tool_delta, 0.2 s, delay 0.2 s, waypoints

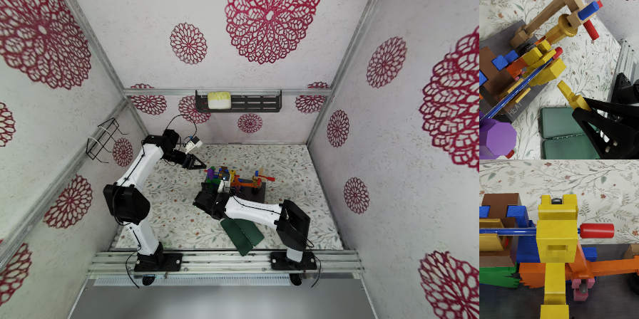R -58 697 400, 16 50 85, 98 2 -19, 14. L -173 614 469, 85 52 -3, 36 -63 -68, 40. Camera 887, 0 77 64, 100 0 0

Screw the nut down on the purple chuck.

R502500504500500499486 L500500500500500500499
